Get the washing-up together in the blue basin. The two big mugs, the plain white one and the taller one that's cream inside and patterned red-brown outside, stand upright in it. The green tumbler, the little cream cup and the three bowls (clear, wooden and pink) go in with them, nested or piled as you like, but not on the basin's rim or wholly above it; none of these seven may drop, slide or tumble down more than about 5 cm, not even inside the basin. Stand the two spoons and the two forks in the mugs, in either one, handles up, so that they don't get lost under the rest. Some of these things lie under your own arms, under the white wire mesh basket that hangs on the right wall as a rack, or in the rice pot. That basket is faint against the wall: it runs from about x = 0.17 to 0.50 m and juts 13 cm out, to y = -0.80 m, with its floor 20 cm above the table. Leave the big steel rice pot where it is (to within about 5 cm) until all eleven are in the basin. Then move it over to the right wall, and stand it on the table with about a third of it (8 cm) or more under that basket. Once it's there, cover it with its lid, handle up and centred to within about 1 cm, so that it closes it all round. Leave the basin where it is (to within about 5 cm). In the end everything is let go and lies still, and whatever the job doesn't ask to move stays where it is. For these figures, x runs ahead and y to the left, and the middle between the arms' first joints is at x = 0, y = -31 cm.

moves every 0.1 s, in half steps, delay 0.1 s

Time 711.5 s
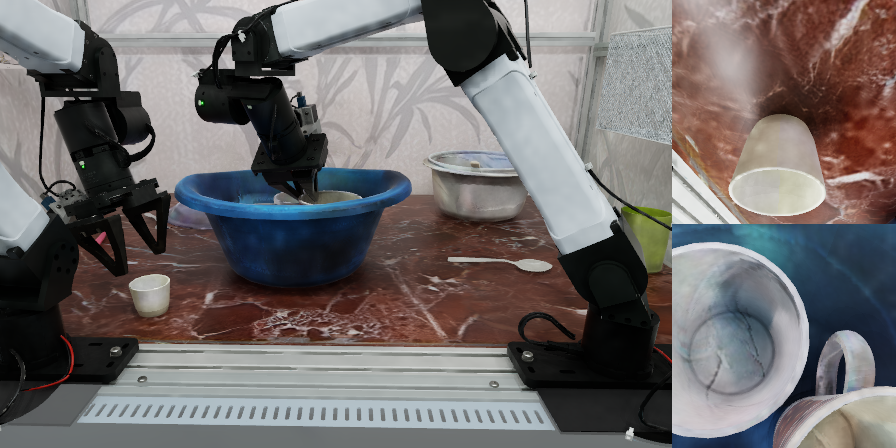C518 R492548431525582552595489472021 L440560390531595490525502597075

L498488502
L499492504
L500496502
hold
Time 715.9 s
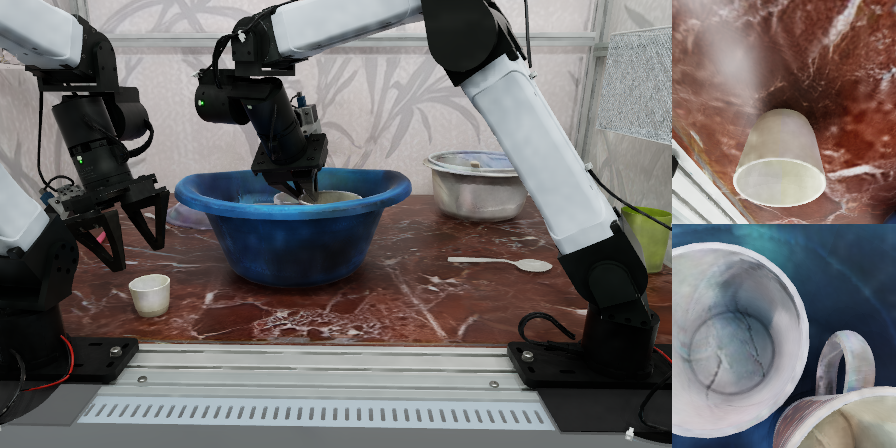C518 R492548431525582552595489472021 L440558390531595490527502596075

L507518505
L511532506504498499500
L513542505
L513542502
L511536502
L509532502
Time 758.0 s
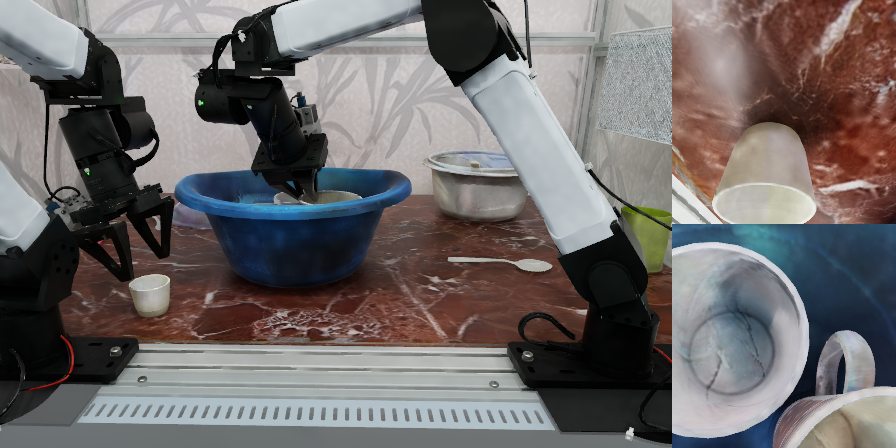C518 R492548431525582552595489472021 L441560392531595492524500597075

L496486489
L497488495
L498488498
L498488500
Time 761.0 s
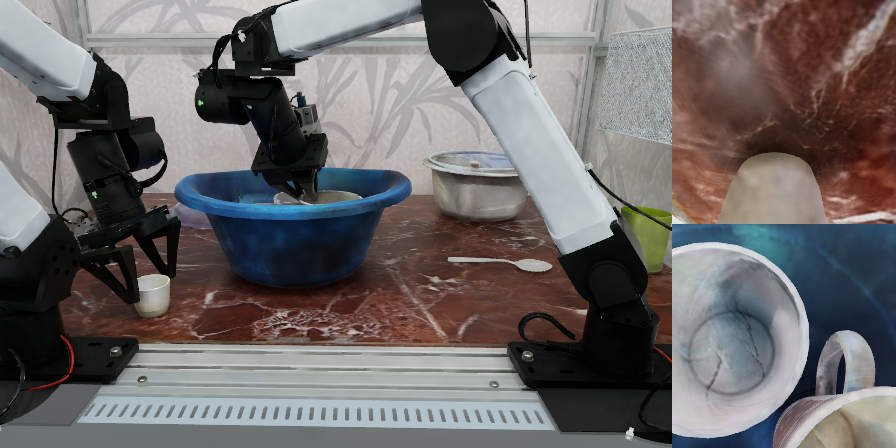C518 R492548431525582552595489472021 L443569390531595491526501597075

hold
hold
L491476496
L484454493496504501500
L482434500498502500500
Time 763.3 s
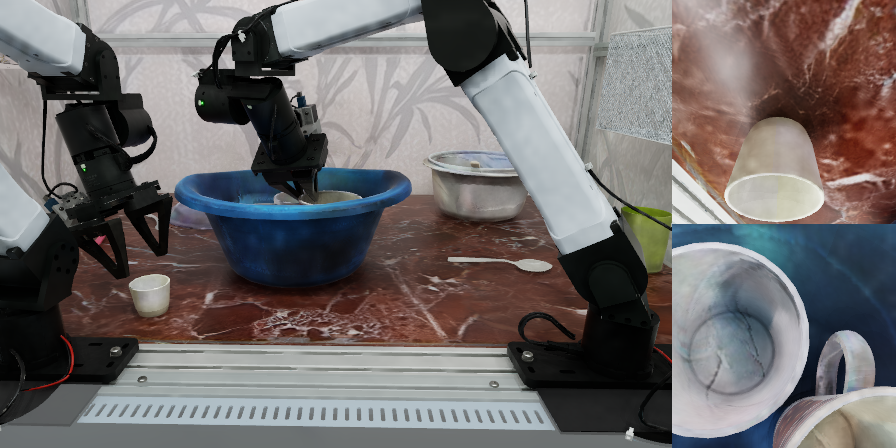C518 R492548431525582552595489472021 L441562390531595490527501596075

L509530504
L508532498
L507530494496496501500
L507530494
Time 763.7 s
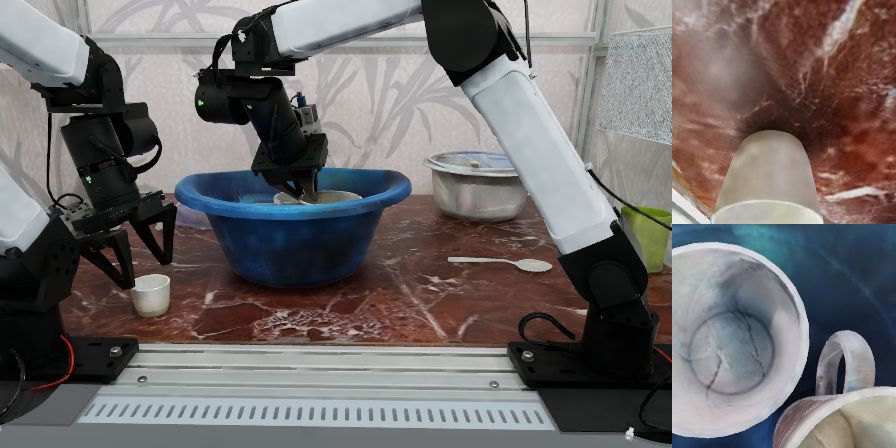C518 R492548431525582552595489472021 L442565391531595492527499596075

L507530494
L505528493
L505522493
L503516495
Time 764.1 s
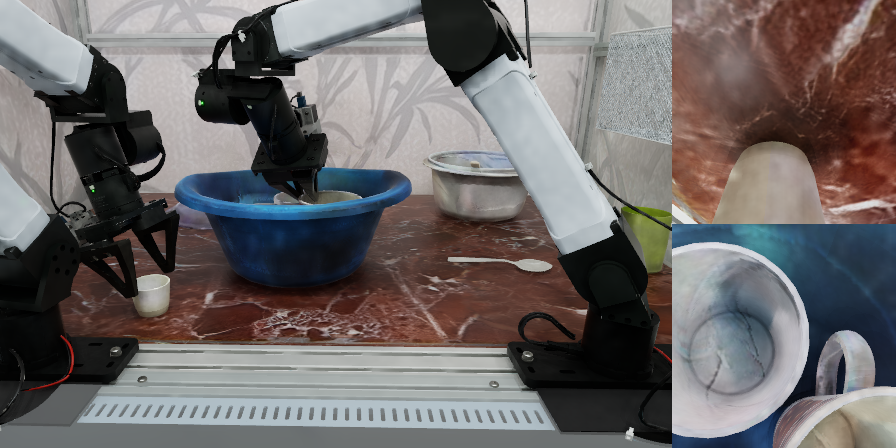C518 R492548431525582552595489472021 L443567390531595492527500596075

L503514495
L501514494
L501514494
L501512494
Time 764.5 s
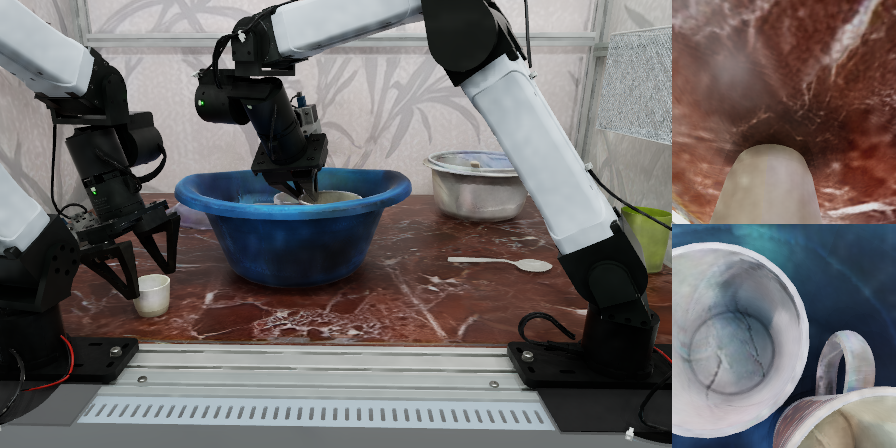C518 R492548431525582552595489472021 L443568390531595491526500597075

L502508498
hold
hold
hold
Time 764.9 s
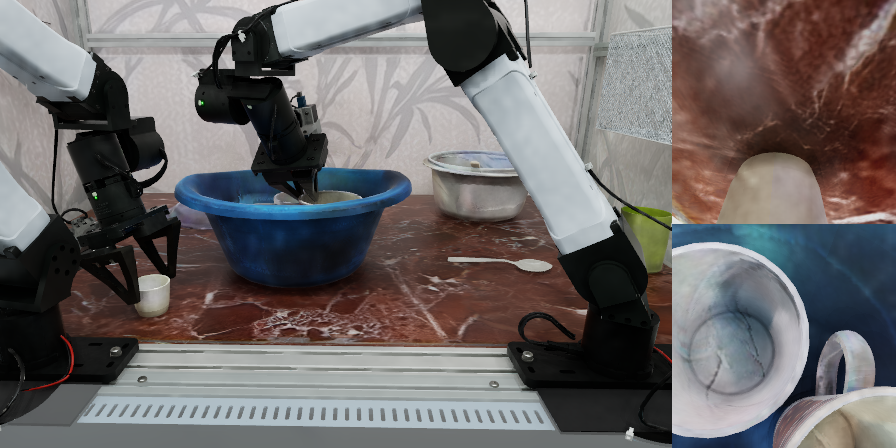C518 R492548431525582552595489472021 L443569390531595491525501597075

hold
hold
L491476496498504500500
L484454493496506501500
L482434500498504500500
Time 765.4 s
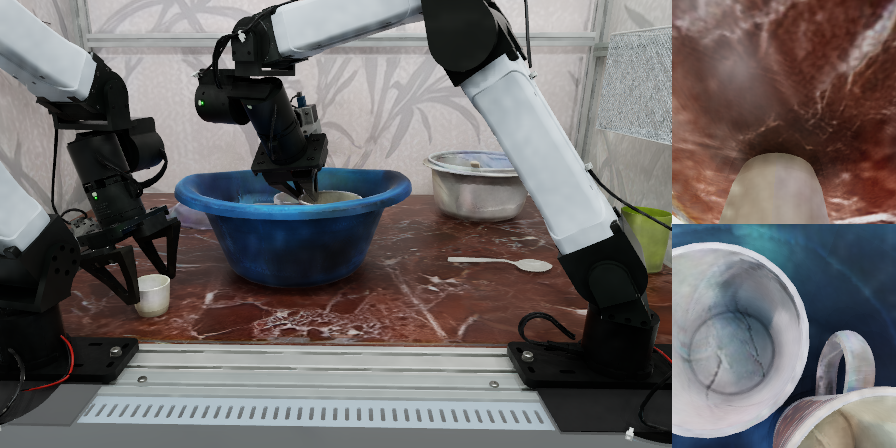C518 R492548431525582552595489472021 L442568389530595489526503597075

L482424510504502499500
L486446503
L491468494
L494486489
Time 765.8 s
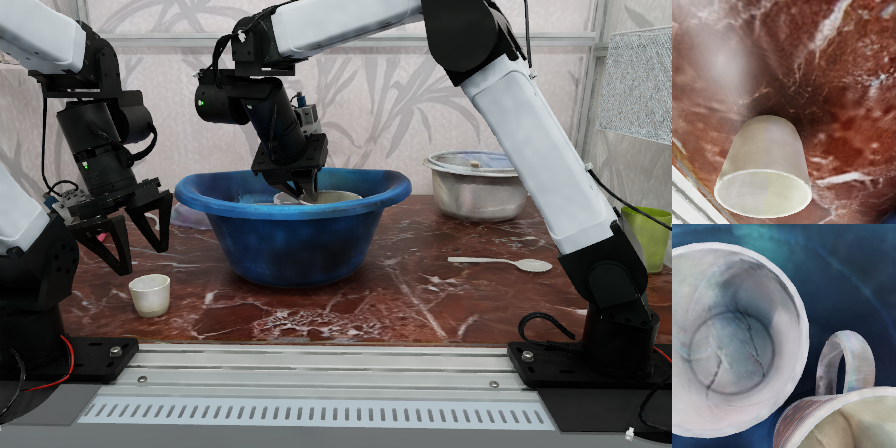C518 R492548431525582552595489472021 L441560391531595491525501597075

L495488495
L496488499
L496488501
L498488502
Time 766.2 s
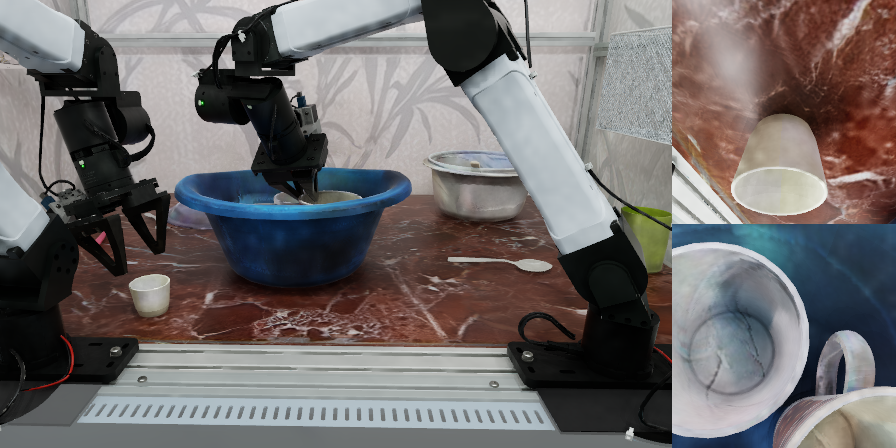C518 R492548431525582552595489472021 L440559390531595490526502597075

L501490504
L500496502
hold
hold
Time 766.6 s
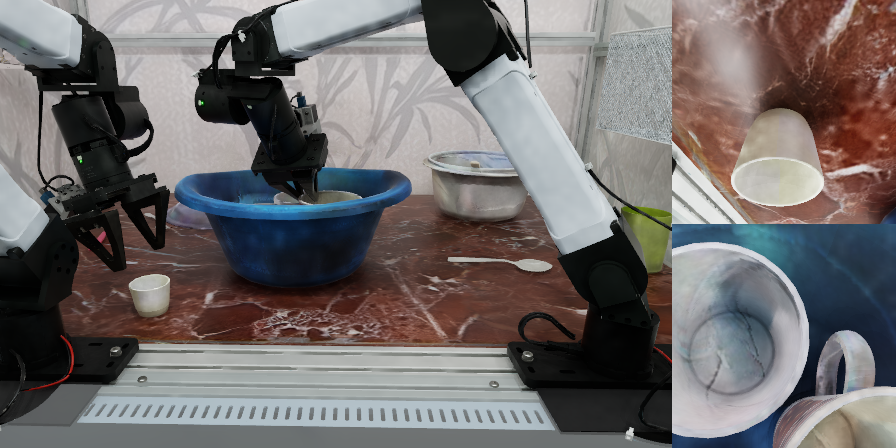C518 R492548431525582552595489472021 L440558390531595490527501596075

hold
L507518503
L511532504502498500500
L513542505
L513542502
L511536504
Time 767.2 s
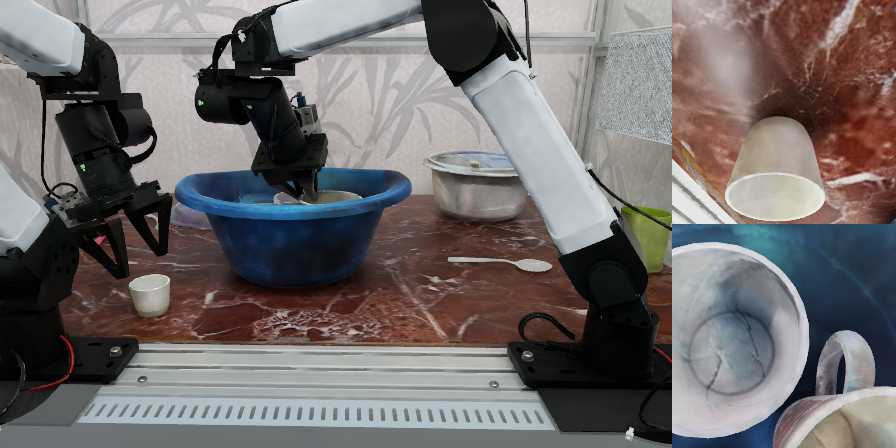C518 R492548431525582552595489472021 L441562390531595491527500596075

L509532502
L508532498
L507530496
L507530494
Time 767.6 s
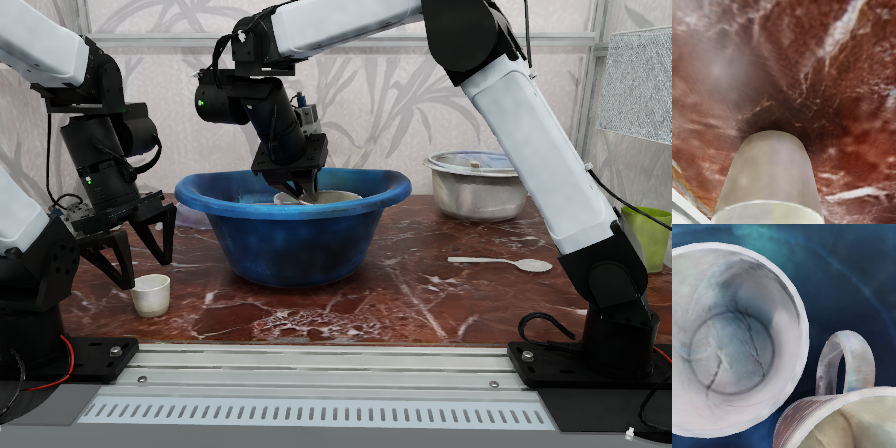C518 R492548431525582552595489472021 L442565390531595492527499596075

L507530494496498501500
L505526495
L505520497
L504516497
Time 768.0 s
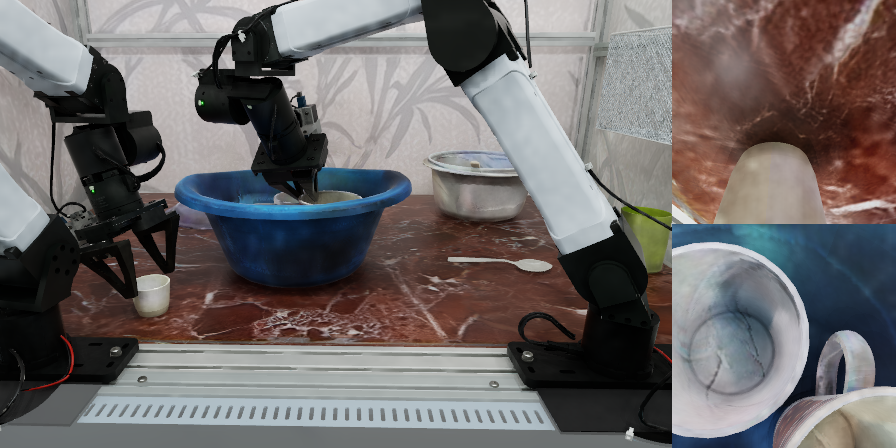C518 R492548431525582552595489472021 L443567390531595492527500596075

L503514495
L501514494
L500514492
L501512494
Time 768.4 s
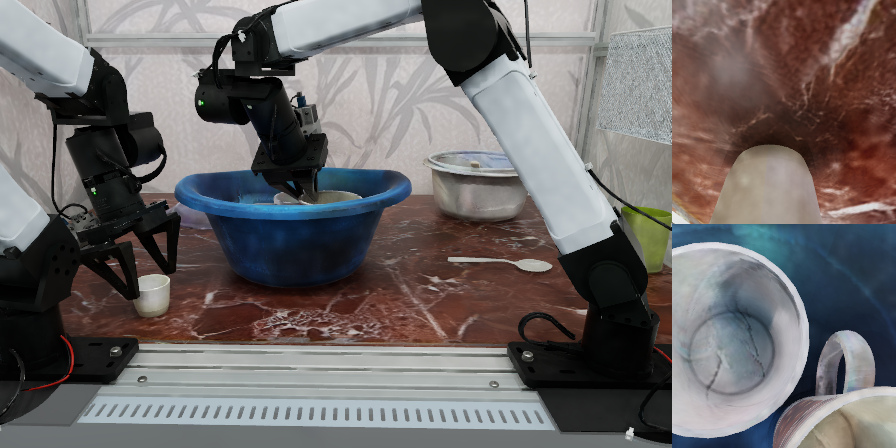C518 R492548431525582552595489472021 L443568390531595491527500596075

L502506498
hold
hold
hold
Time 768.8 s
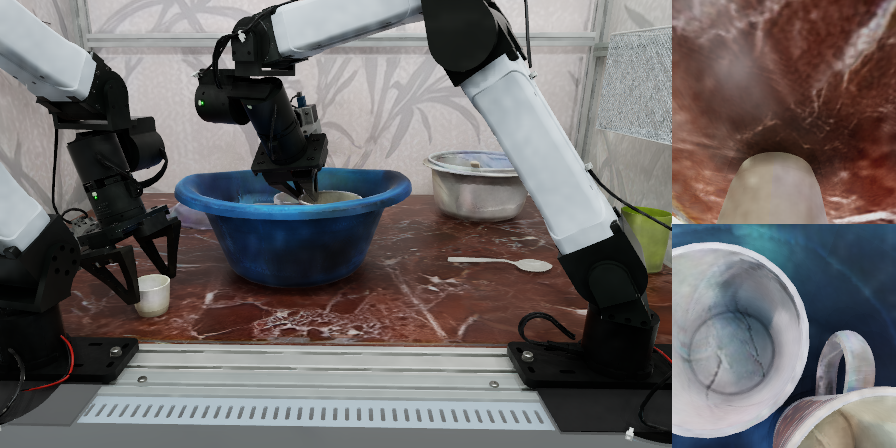C518 R492548431525582552595489472021 L443569390531595491526501597075

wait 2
L491478496498502500500
L484454493496504501500
L482434500498502500500
L482424510
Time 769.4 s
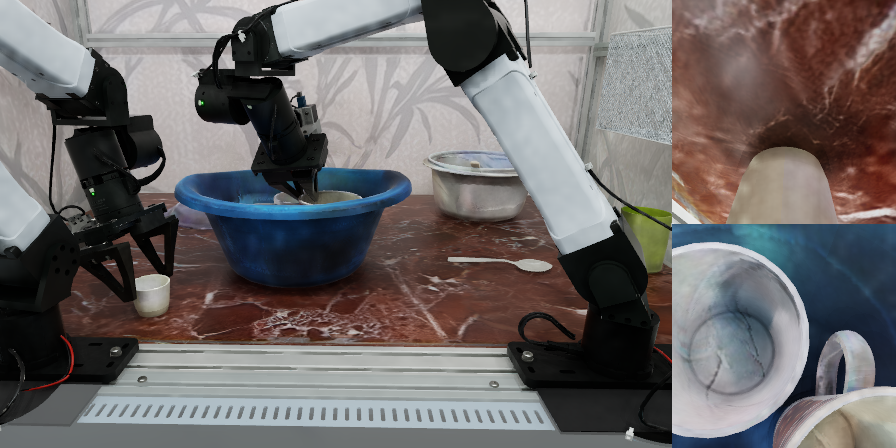C518 R492548431525582552595489472021 L442565390530595490525502597075

L486446503
L491470494
L494486489
L495488495
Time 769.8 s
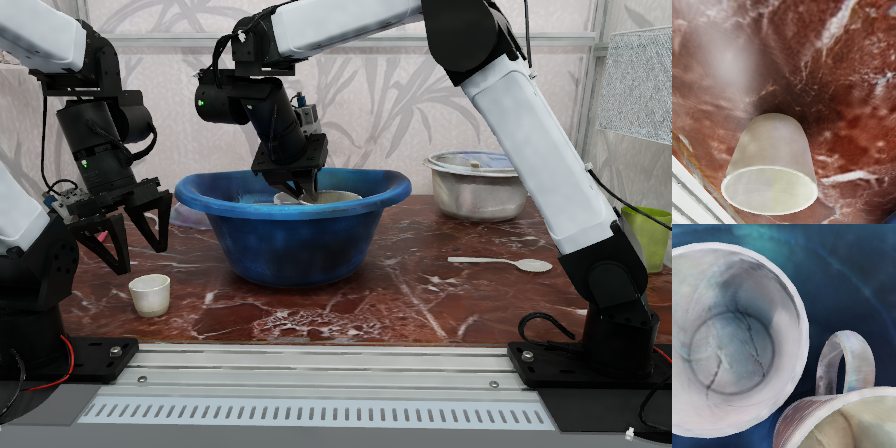C518 R492548431525582552595489472021 L441560391531595490525502597075

L496488499
L496488501
L498490502
L500492502
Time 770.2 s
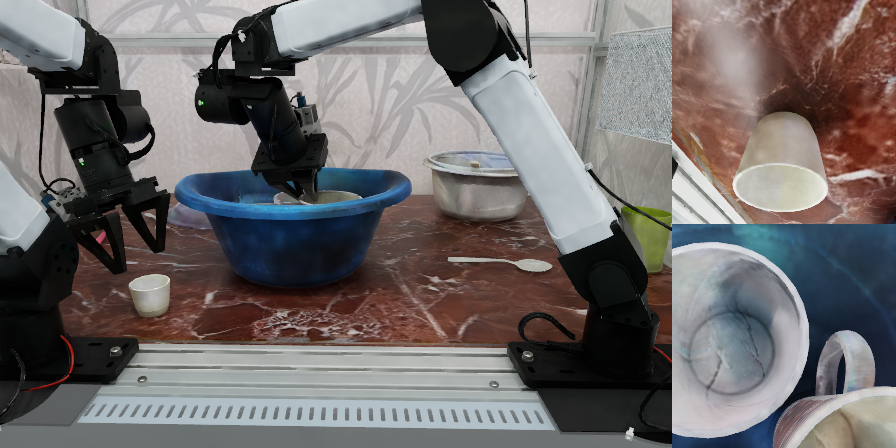C518 R492548431525582552595489472021 L440559390530595489526503596075

L500496502
hold
hold
hold
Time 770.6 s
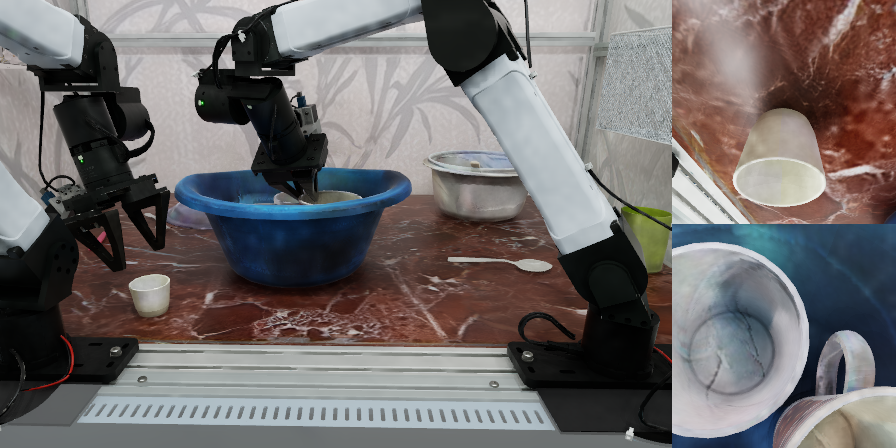C518 R492548431525582552595489472021 L440558390531595490527502596075

hold
L507518503504498499500
L511532504
L513542503
L511540504502496500500
L511536504
L508534500
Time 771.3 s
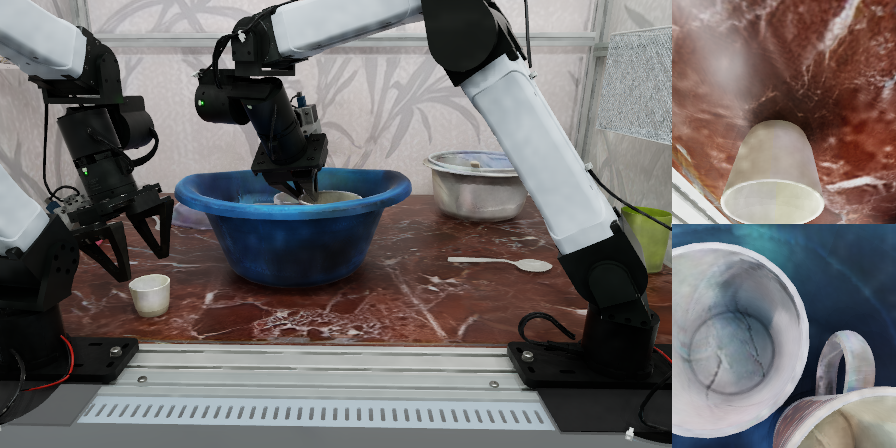C518 R492548431525582552595489472021 L441563391531595492527499596075

L507532496498496500500
L507530494
L507530494
L507532493496498501500
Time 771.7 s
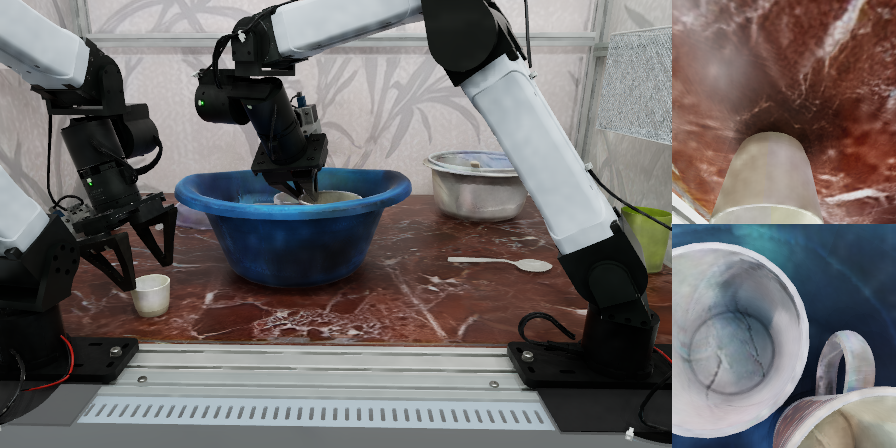C518 R492548431525582552595489472021 L442566391531595492527499596075

L505528493
L503522495
L503516495
L503516495
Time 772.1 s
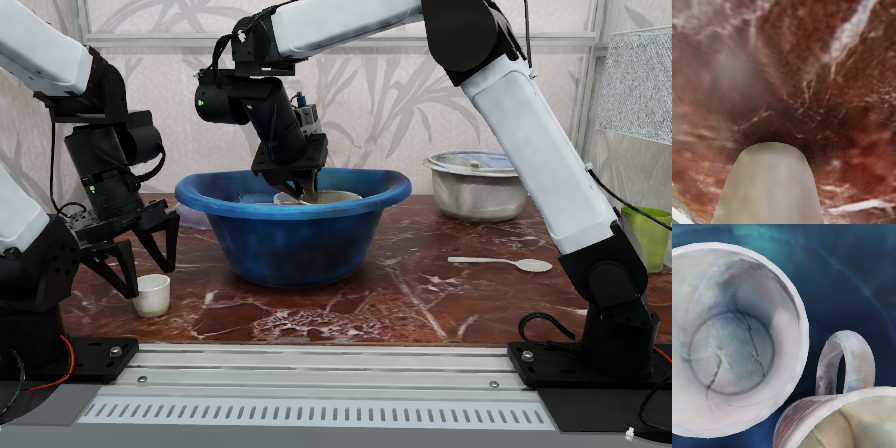C518 R492548431525582552595489472021 L443567391531595493527499596075

L501516494
L501516494494498501500
L501512494
L502506498
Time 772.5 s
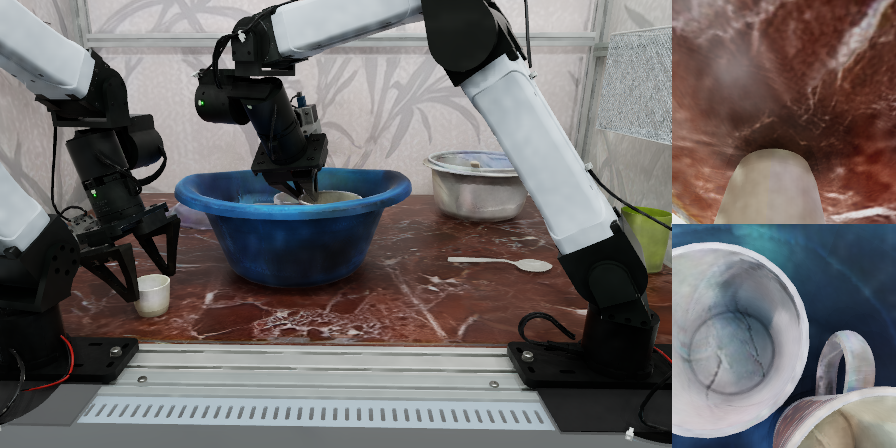C518 R492548431525582552595489472021 L443569390531595491526501596075

hold
hold
hold
hold
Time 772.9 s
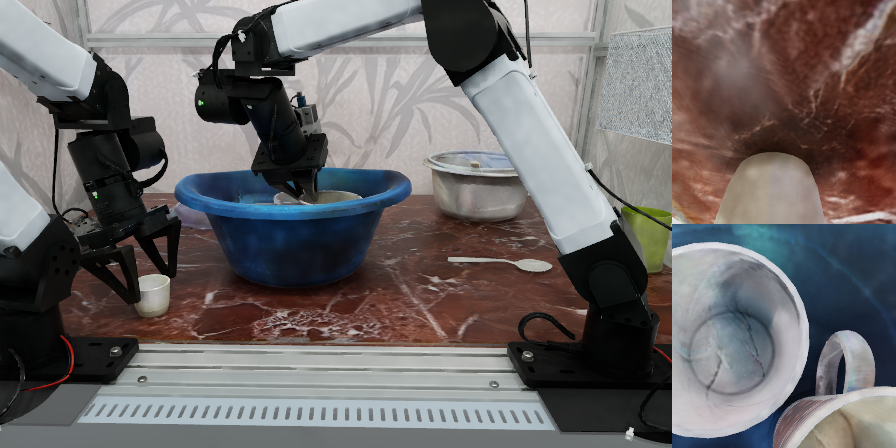C518 R492548431525582552595489472021 L443569390531595491526501597075

L491478496
L484454493496504501500
L481434498498504500500
L480424510504502499500
L486446503
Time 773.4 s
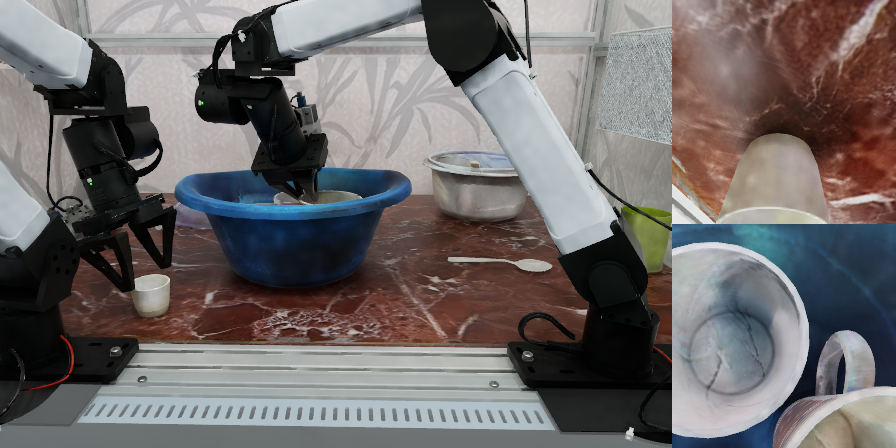C518 R492548431525582552595489472021 L441562391531595491525501597075

L491470494
L496484489498506500500
L497488495
L498488498
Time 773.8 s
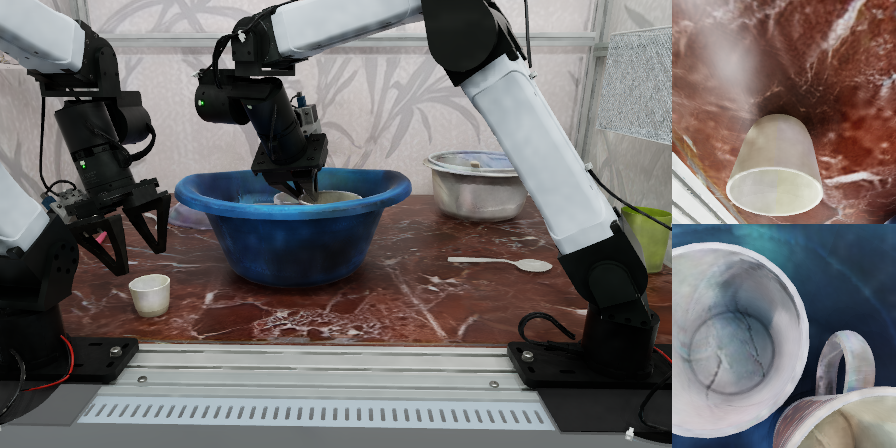C518 R492548431525582552595489472021 L440560390531595490525502597075

L498488500
L498488502
L499490504
L498496502
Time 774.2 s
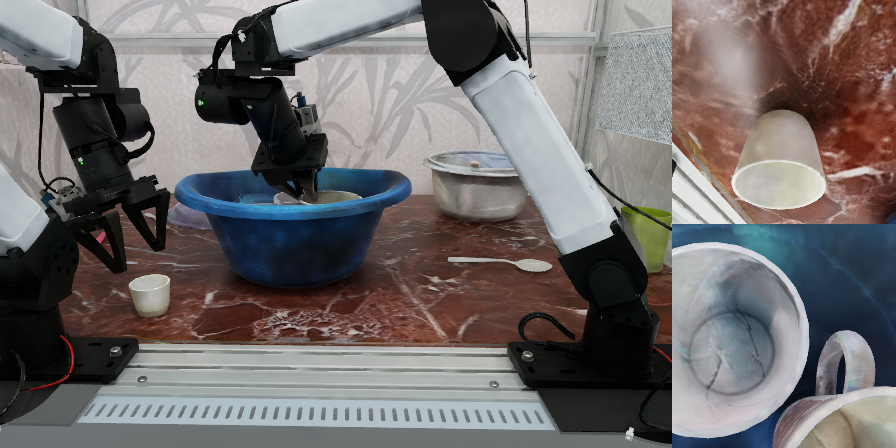C518 R492548431525582552595489472021 L440558390531595490527501596075

hold
hold
hold
hold
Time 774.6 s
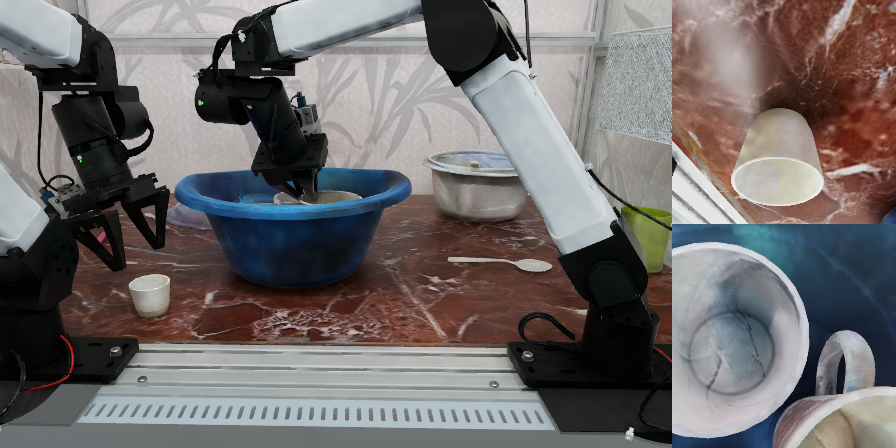C518 R492548431525582552595489472021 L440558390531595491527501596075

L507518503
L511532504502498500500
L513542503
L513542502
L511534504
L509532502
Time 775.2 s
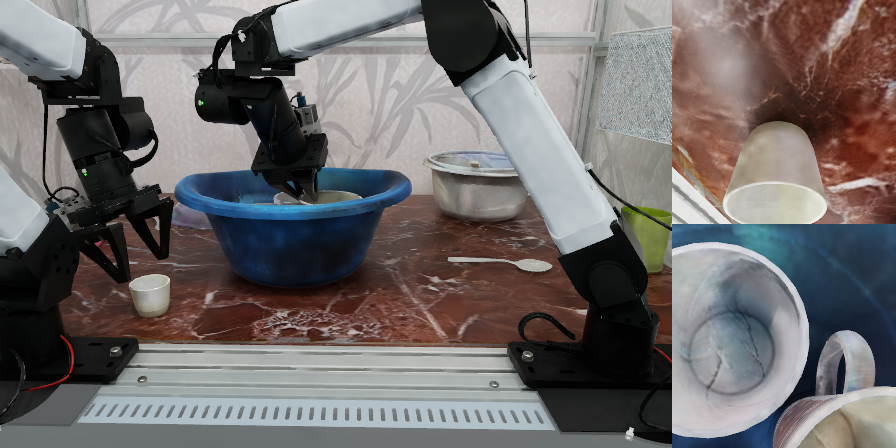C518 R492548431525582552595489472021 L441563391531595492527500596075

L508530498
L507530496
L507528496496496501500
L507528496
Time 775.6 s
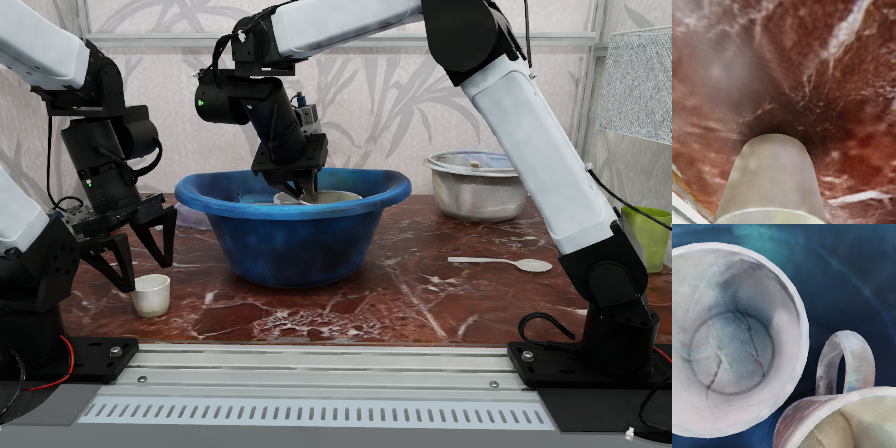C518 R492548431525582552595489472021 L442566390531595492527499596075

L505526495
L505520495
L503516495
L504512497
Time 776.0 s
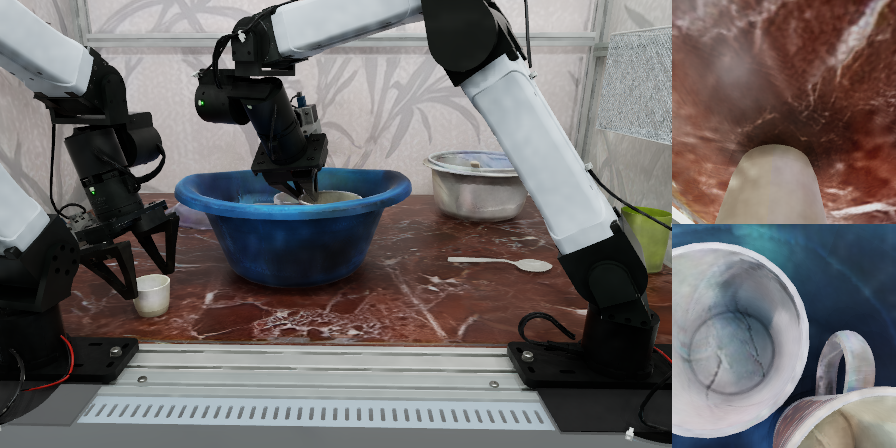C518 R492548431525582552595489472021 L443567390531595492527500596075

L503512495
L501512494
L501512494
L501510496
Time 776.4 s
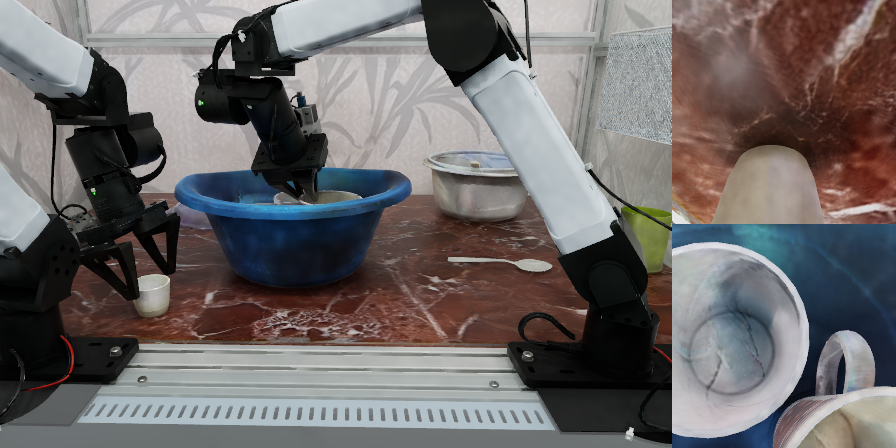C518 R492548431525582552595489472021 L443568390531595492526500597075

L502506498
hold
hold
hold
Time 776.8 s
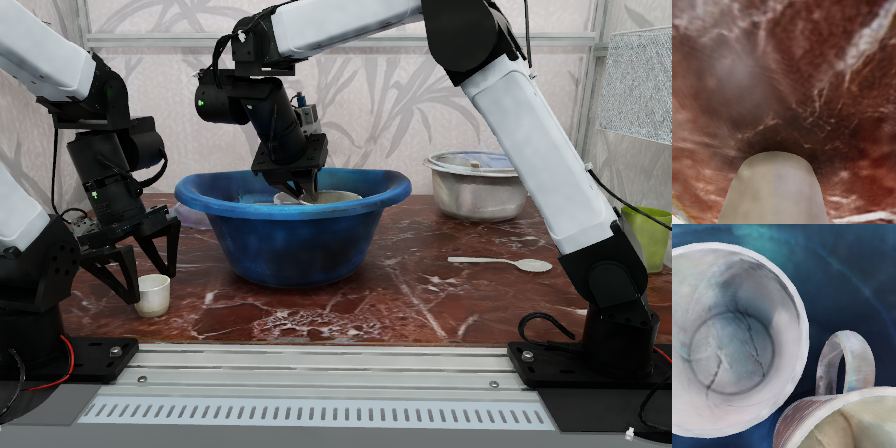C518 R492548431525582552595489472021 L443569390531595491525501597075

hold
L491478498498504500500
L485454495496504501500
L482436500498504500500
L481426508502502500500
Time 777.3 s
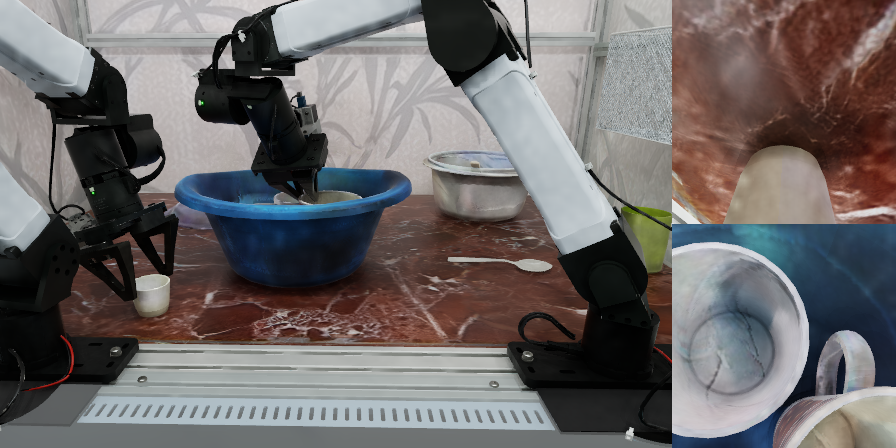C518 R492548431525582552595489472021 L442565390531595490525502597075

L486446501
L491468494
L494484489498506500500
L495488495
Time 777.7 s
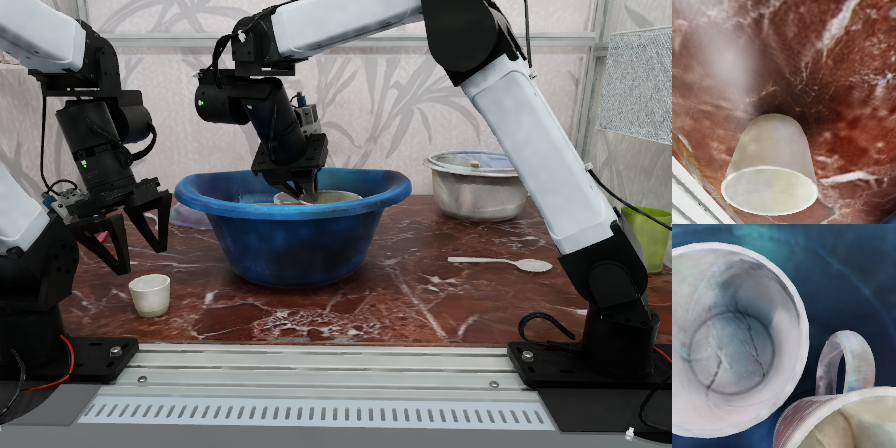C518 R492548431525582552595489472021 L441560391531595490525502597075

L496488499
L498488500
L498488502
L499492504
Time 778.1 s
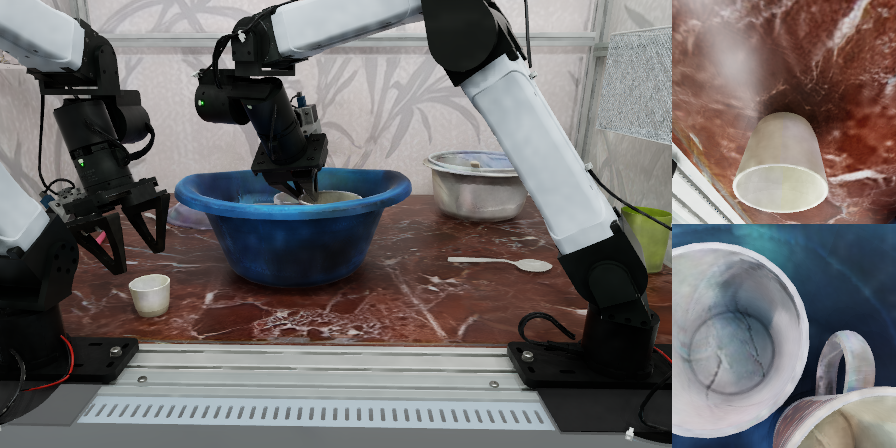C518 R492548431525582552595489472021 L440559390531595490526502597075

L500496502
hold
hold
hold
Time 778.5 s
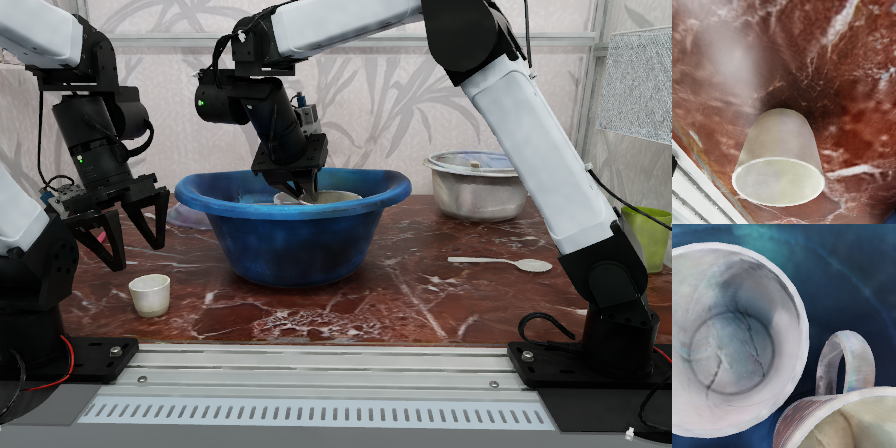C518 R492548431525582552595489472021 L440558390531595490526501596075

hold
L507518503
L511532504502498500500
L513542503
L511542502502494500500
L509536502
L507532503500496500500
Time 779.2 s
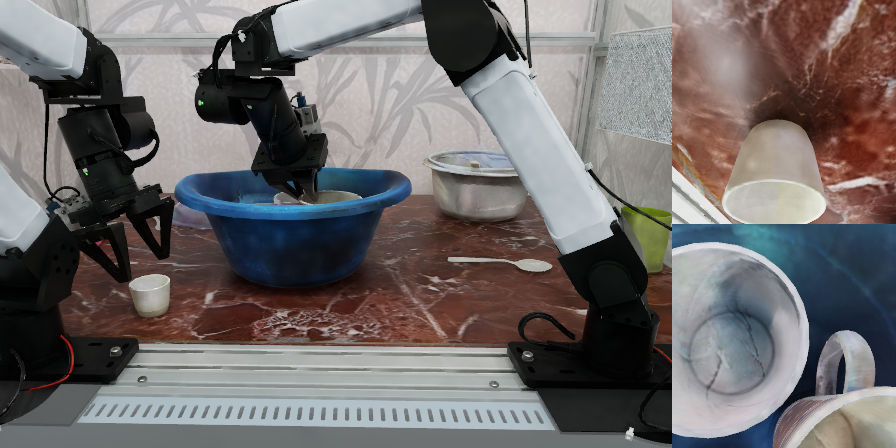C518 R492548431525582552595489472021 L442563390531595491527500596075

L508530498
L505530497
L507532493
L505532493
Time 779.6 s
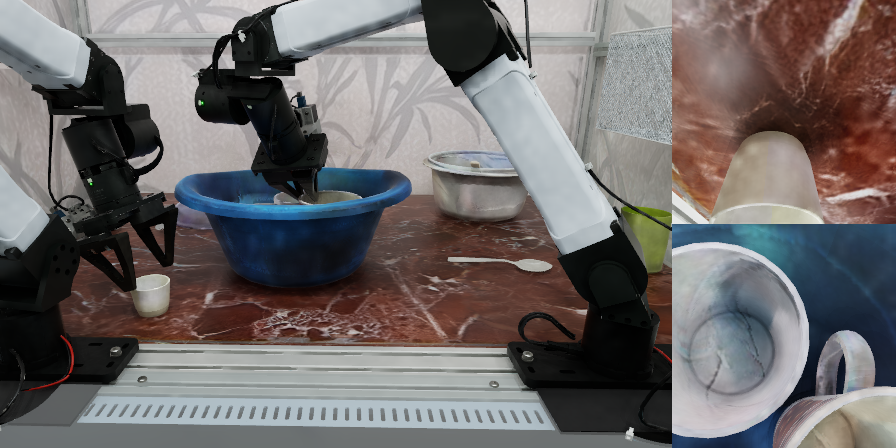C518 R492548431525582552595489472021 L442566390531595492527499596075

L505528495
L504520497
L502516498
L501514496
